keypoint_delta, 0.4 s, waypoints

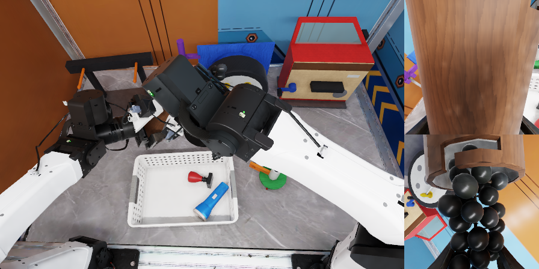R -13 359 340, 0 44 90, -71 -63 31, 49. L -123 495 346, 82 32 47, 36 35 -87, 83. Camera 720, -5 86 50, 100 6 0

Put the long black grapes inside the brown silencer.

R492513501469471516531525488 L500499499485486536514514465
